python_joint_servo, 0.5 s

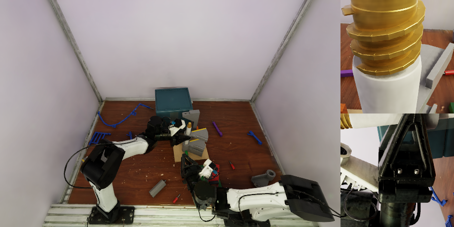R joints 82 73 25 40 63 103, 193 -23 208, 95 32 -7, -10 9 -99, 21. L joints -33 103 56 31 48 13, 337 -44 177, 17 -97 -19, -99 -17 0, 42. Camera -110 35 874, 64 1 -77, 2 -100 0
right.servo_j([1.427, 1.274, 0.433, 0.704, 1.105, 1.795])
right.gripper.move(0.021)
left.servo_j([-0.568, 1.799, 0.983, 0.537, 0.832, 0.222])
left.gripper.move(0.042)

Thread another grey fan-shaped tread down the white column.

right.gripper.move(0.020)
left.servo_j([-0.559, 1.976, 0.876, 0.733, 0.827, 0.212])
left.gripper.move(0.000)
